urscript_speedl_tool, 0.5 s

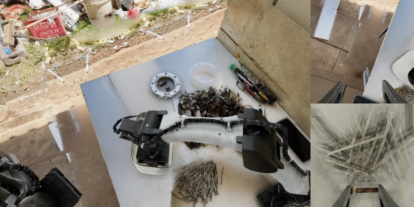R -10 693 165, -3 98 -20, 99 1 -12, 41. L -206 404 34, -34 89 32, 68 0 73, 60. Camera 713, 0 86 51, 100 0 0

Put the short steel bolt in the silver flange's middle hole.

speedl(in_tool([-0.006, -0.001, -0.057, 0.05, 0.05, -0.08]), a=5) # right
rq_move(255) # right
speedl(in_tool([0.000, 0.000, 0.000, 0.00, 0.00, 0.00]), a=5) # left
rq_move(92) # left
